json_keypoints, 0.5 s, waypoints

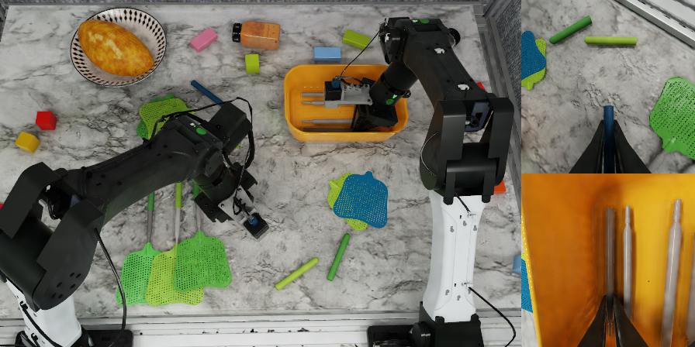R 428 -225 18, -22 35 -91, 97 -3 -24, 8. L 232 7 50, -27 -42 -87, -65 75 -15, 12. Camera 6 -4 850, 36 -2 -93, -2 -100 2
{"right": {"points": [454.5, -266.9, 127.4, 414.6, -225.0, 21.3, 442.1, -225.8, 14.4]}, "left": {"points": [265.1, 57.1, 153.6, 221.8, 19.3, 47.0, 242.6, -4.8, 52.0]}}

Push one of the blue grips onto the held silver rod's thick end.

{"right": {"points": [422.1, -226.6, 238.9, 395.3, -187.0, 128.4, 415.1, -186.3, 125.6]}, "left": {"points": [225.2, 135.4, 187.1, 269.8, 64.5, 100.0, 289.2, 58.5, 119.4]}}
